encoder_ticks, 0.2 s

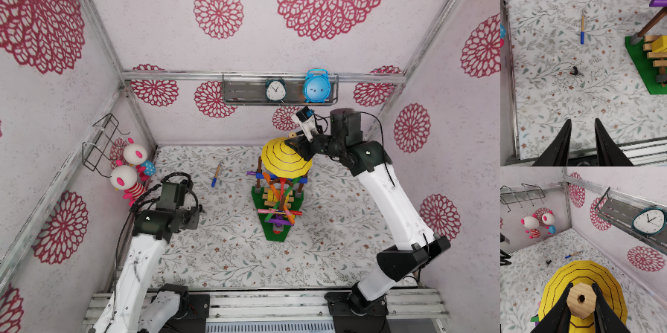R joints 22 99 116 -46 -24 -14, 408 -64 404, 60 67 -45, 76 -65 5, 26. L joints -9 60 62 -62 0 -1, 246 271 207, 49 -7 -87, -16 -99 -1, 33. Camera -93 83 909, 62 -3 -79, -2 -100 2
2295,3170,3367,1519,1773,1892,26,1948,2735,2749,1340,2048,2037,33

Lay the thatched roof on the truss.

2302,3139,3236,1614,1759,1885,0,1948,2735,2749,1340,2048,2037,34
